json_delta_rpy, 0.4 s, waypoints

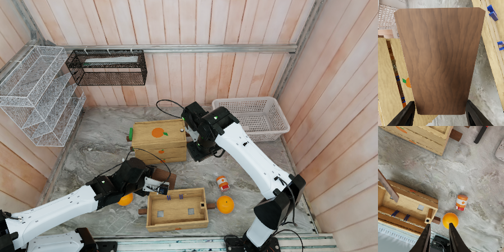R 259 -112 252, 19 10 -98, 47 -88 0, 24. L 243 75 130, 57 -41 -71, -70 22 -68, 61. Camera -119 -62 882, 63 -1 -77, -2 -100 0

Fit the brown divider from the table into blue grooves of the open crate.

{"right": {"position": {"x": -8.5, "y": -3.5, "z": -1.1}, "rotation": {"roll": -1.3, "pitch": 2.3, "yaw": 1.3}, "grip": 0.25}, "left": {"position": {"x": 17.9, "y": -90.7, "z": 48.6}, "rotation": {"roll": -11.2, "pitch": -21.3, "yaw": -11.3}, "grip": 0.59}}
